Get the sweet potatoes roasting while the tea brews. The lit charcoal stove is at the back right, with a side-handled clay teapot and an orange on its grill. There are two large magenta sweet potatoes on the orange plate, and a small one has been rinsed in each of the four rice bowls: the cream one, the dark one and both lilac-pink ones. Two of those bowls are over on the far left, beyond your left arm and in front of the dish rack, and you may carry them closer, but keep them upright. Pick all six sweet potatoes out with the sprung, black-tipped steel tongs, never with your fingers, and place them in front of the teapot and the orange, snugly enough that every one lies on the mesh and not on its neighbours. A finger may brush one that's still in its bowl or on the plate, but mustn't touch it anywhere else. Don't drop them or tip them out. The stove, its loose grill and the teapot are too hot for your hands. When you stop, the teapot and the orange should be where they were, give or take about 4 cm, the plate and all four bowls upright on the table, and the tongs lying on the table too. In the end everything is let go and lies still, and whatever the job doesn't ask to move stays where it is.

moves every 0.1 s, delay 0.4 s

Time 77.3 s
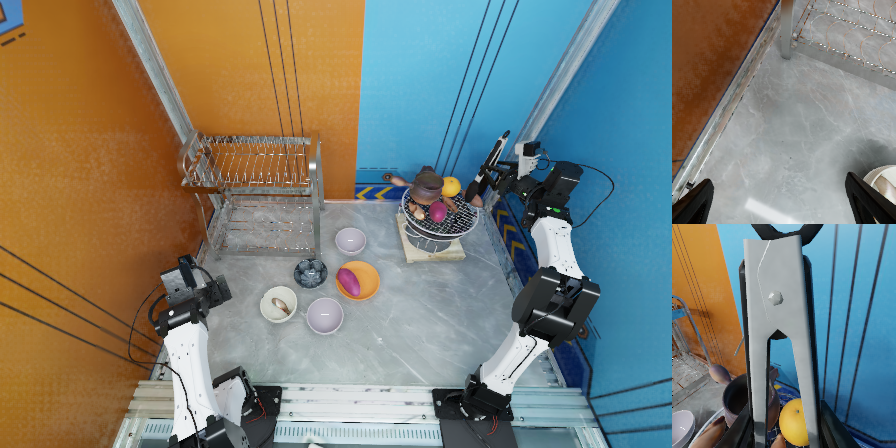C551 R610634412448505585585504552041 L407685339474576559592500540094

R501527503
R500520503
R501516503
R501515503499499500514
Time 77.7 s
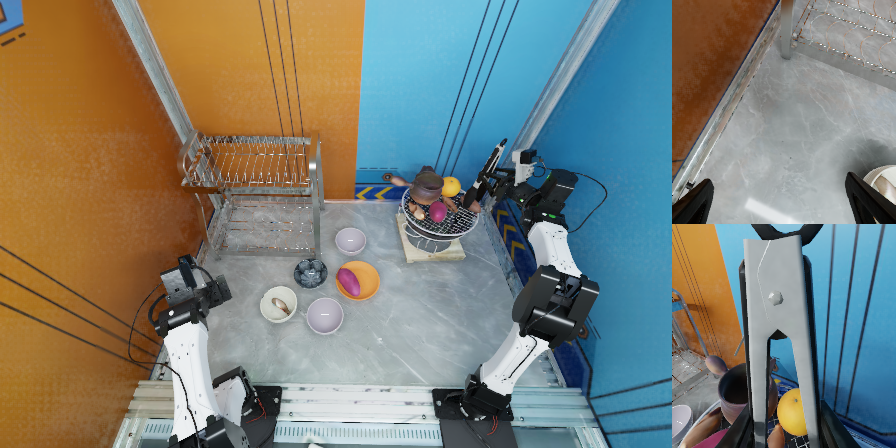C551 R611641412448506585585506552041 L407685339474576559592500540094

R501516503498499500507
R501517503
R501518503497499501495
R501507503497500501500
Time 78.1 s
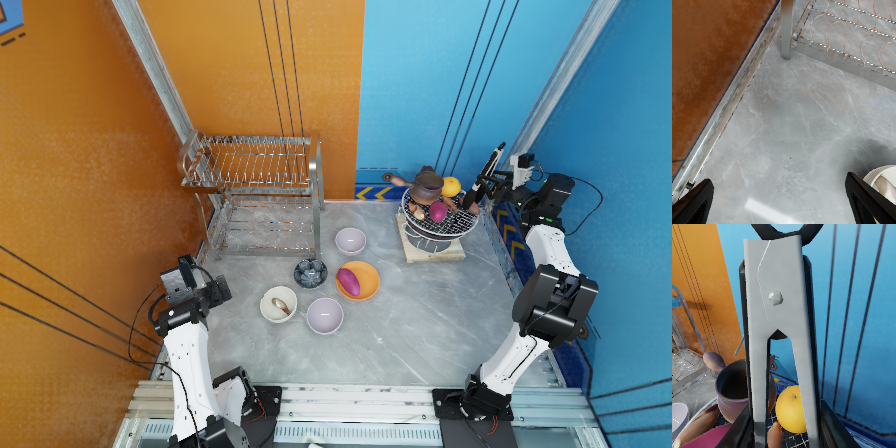C551 R611643412448505585585504552042 L407685339474576559592500540094

R501496503497500501500
R501479503497500501500
R501464502
R488460494495502499500
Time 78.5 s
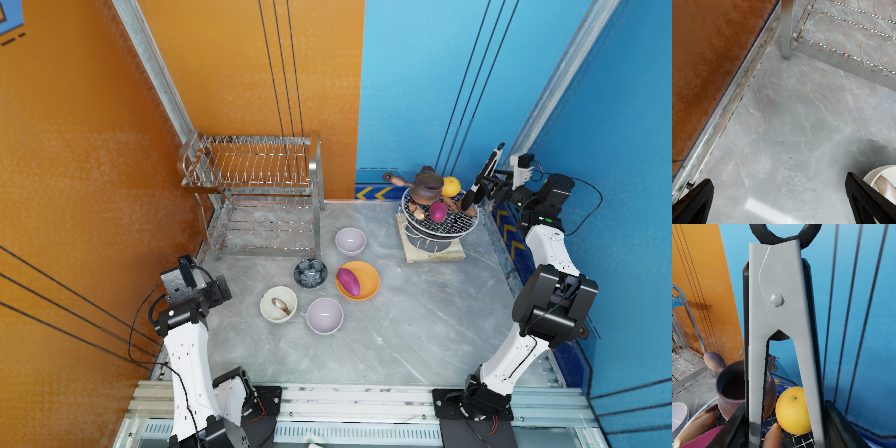C551 R610643412447504585585503553048 L407685339474576559592500540094

R475467485491503499500
R454484472488505498500
R436487461490505495500
R426489452493505493500
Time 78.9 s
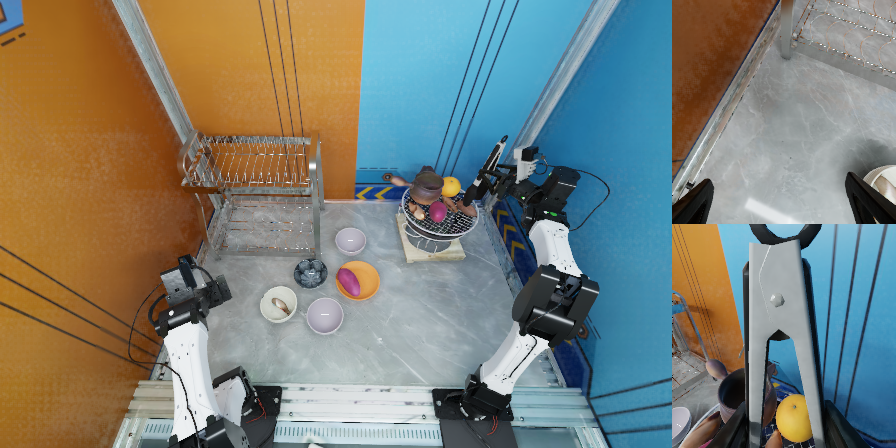C551 R611635413447504585585503553048 L407685339474576559592500540094

R429494451494506493500
R436504456493507493500
R441514460492508494500
R443522463492509494500
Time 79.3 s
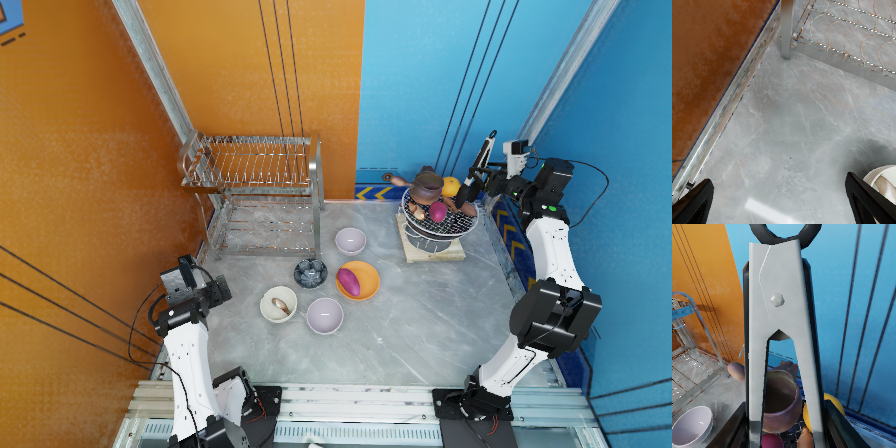C551 R596631406449514585586507551048 L407685339474576559592500540094

R445526463493509494500
R448529464495509495500
R451530465496510497500
R454534468497510498500
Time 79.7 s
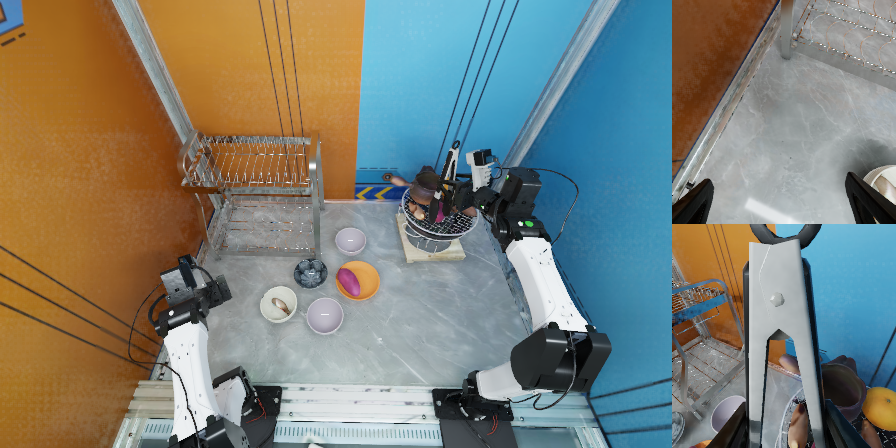C551 R571631391450521584586505551048 L407685339474576559592500540094

R455533471498510499500
R456532473499510499509
R456531473500510500509
R456531473500509501505
